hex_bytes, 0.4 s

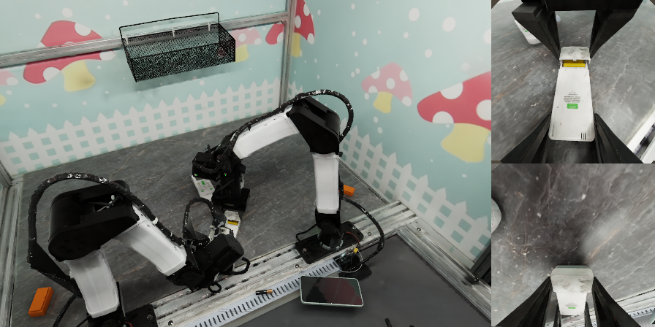R -47 725 653, 1 100 0, 98 -1 -22, 53. L -73 745 541, 15 59 79, 98 2 -20, 54. Camera 759, -1 63 78, 100 1 0

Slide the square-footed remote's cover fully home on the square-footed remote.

80280480C8008008007C68008008007FC8057FADA6
